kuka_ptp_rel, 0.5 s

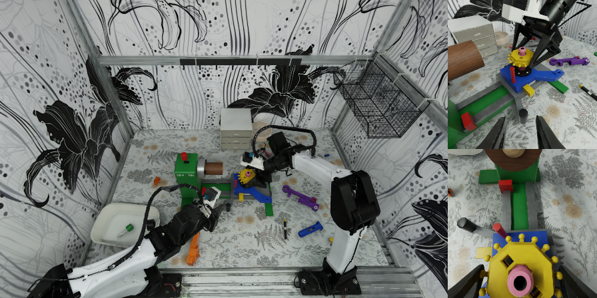R joints 21 109 82 -40 -40 -55, 364 -50 128, 5 70 -71, 100 -9 -1, 83. L joints -52 51 21 7 -10 -6, 222 76 168, 71 -60 -37, -64 -76 0, 31. Camera -125 60 884, 64 -1 -77, -1 -100 0

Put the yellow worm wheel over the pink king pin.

R: PTP_REL {A1 0.05, A2 0.82, A3 -2.01, A4 2.86, A5 0.03, A6 0.05}
R: GRIP(67.1)
L: GRIP(30.2)
